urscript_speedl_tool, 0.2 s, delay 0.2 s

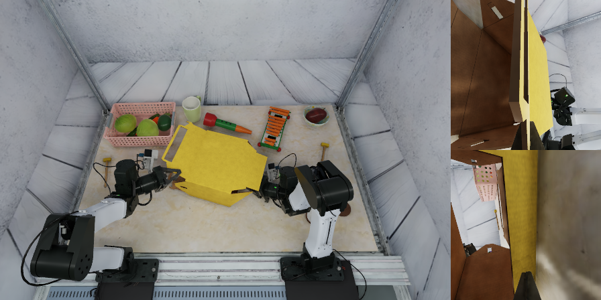R 68 919 443, -85 36 38, 33 93 -12, 0. L -184 808 442, 81 28 52, 40 -90 -13, 2. Camera 950, -1 83 55, 100 2 0

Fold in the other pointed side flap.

speedl(in_tool([-0.004, -0.014, 0.052, -0.01, 0.02, 0.01]), a=5) # right
rq_move(255) # right
speedl(in_tool([0.001, 0.003, 0.000, -0.01, -0.02, 0.00]), a=5) # left
rq_move(255) # left
